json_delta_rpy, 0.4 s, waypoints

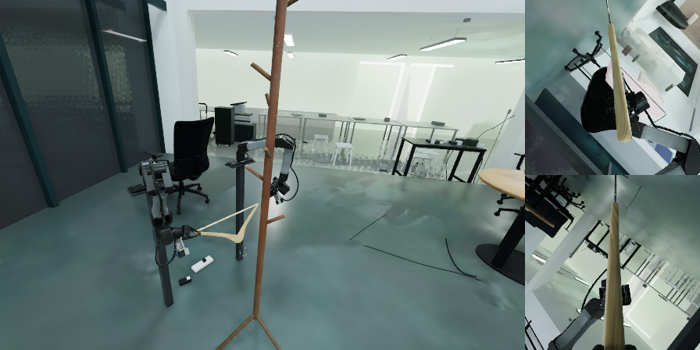R 282 -212 685, 29 89 -36, -79 1 -62, 12. L 270 298 703, 24 -92 -32, 71 -6 70, 59. Camera 1148 -680 1417, -63 67 -38, 71 70 5

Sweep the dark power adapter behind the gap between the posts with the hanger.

{"right": {"position": {"x": -1.4, "y": 0.3, "z": -1.9}, "rotation": {"roll": -0.3, "pitch": 0.1, "yaw": 0.0}, "grip": 0.00}, "left": {"position": {"x": 2.4, "y": -29.1, "z": 0.0}, "rotation": {"roll": 0.1, "pitch": 1.1, "yaw": 0.1}, "grip": 0.45}}
